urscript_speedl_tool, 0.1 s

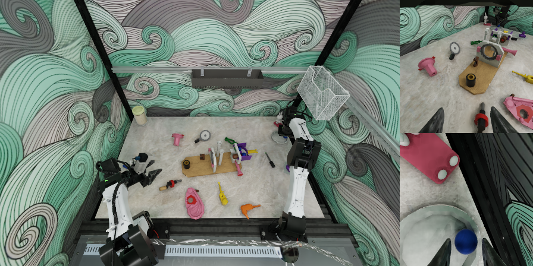R 567 828 684, 35 90 27, 89 -22 -40, 37. L -202 667 365, 67 36 65, 69 -1 -72, 58. Camera 861, 0 76 65, 100 0 0

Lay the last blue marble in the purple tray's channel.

speedl(in_tool([-0.001, 0.001, 0.017, 0.00, 0.00, 0.00]), a=5) # right
rq_move(153) # right
speedl(in_tool([0.000, 0.000, 0.000, 0.00, 0.00, 0.00]), a=5) # left
rq_move(98) # left
